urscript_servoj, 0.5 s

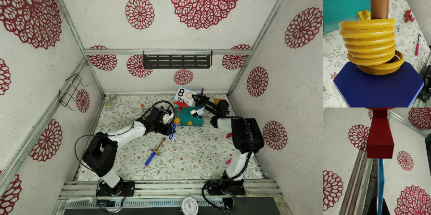R joints 1 111 57 68 -50 -104, 473 -160 267, 59 79 16, -44 14 89, 2. L joints -36 95 64 -19 31 -18, 287 -17 155, 14 -74 -66, -56 -61 56, 19. Camera -127 54 885, 64 -1 -77, -1 -100 0
servoj([0.0120, 1.9396, 0.9902, 1.1806, -0.8796, -1.8097]) # right
rq_move(249) # right
servoj([-0.6347, 1.6573, 1.1105, -0.3400, 0.5472, -0.3083]) # left
rq_move(203) # left

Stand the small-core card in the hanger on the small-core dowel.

servoj([0.0198, 1.9396, 0.9893, 1.1811, -0.9025, -1.8095]) # right
rq_move(255) # right
servoj([-0.6349, 1.6574, 1.1105, -0.3310, 0.5485, -0.3096]) # left
rq_move(255) # left
